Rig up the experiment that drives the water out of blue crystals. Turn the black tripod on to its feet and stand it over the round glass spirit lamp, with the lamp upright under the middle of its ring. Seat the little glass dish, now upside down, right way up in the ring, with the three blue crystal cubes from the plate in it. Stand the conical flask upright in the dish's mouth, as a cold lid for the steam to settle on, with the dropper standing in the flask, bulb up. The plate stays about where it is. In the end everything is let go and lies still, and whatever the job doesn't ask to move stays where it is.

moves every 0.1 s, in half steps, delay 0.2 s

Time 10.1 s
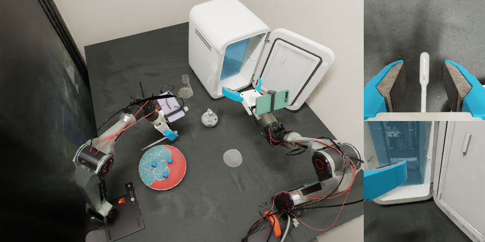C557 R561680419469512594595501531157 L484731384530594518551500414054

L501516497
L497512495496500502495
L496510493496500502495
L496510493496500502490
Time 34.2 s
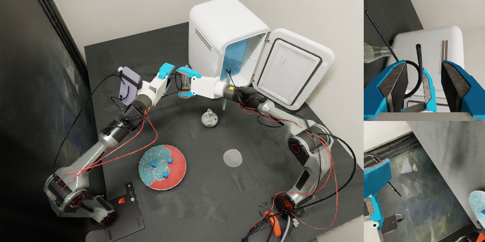C557 R494669414414521547498590456082 L483652408530531590525406524048

L386486542513460507500
R504486503508504498490 L365502567508454511500
R506472503517506493490 L357520576500454513500
R519446501538514474490 L374554566484466513500
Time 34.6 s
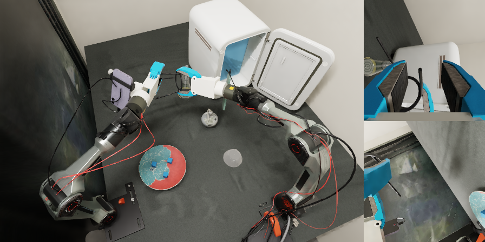C557 R494669414414520547498590456082 L472649410517527595523406523048

R529424495556520460490 L398574551472478511500
R547428490563526440490 L439562531474492507500
R559444486564528429490 L470546516481498503500
R565474490551528427490 L490524510489500501500
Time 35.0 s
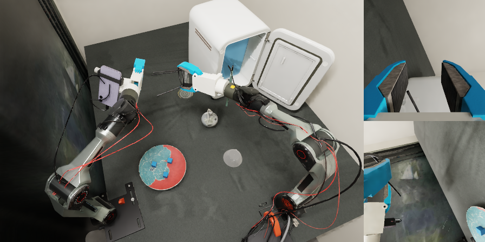C557 R498659414422521559511597480082 L450657420497537593524410536048

R555502493534520436490 L498510508
R564522492527520428490 L497506506
R576542488522520415490 L497506506
R587542484522520402490 L495506507
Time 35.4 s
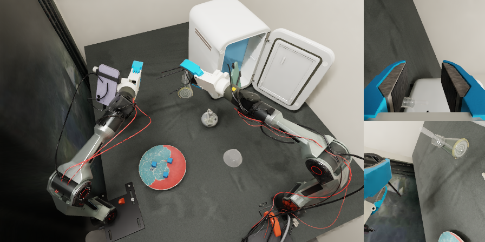C557 R504656412437529572541591499082 L450659420497540592525411539048

R591548478517514393490 L496506505
R594558476509510391490 L497504504
R590578473499506394490
R588596477493502395490
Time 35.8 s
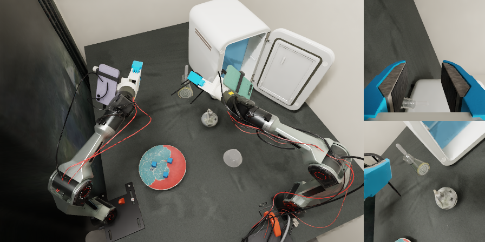C557 R516665408464549579581559501082 L450660421497541591525412540048

R568604483491502416490
R552600490492500436490
R530582497498500462490
R519570501503498476490
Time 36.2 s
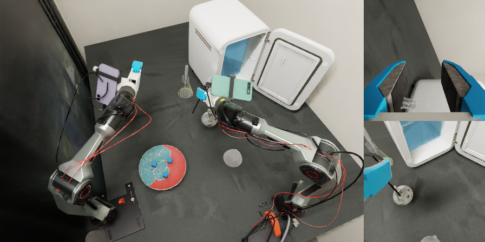C557 R527680404492565576599513499082 L450660421497541591525412540048

R514546504504498486490
R506524506506496490490
R499504507507496492490
R502496508507496492490
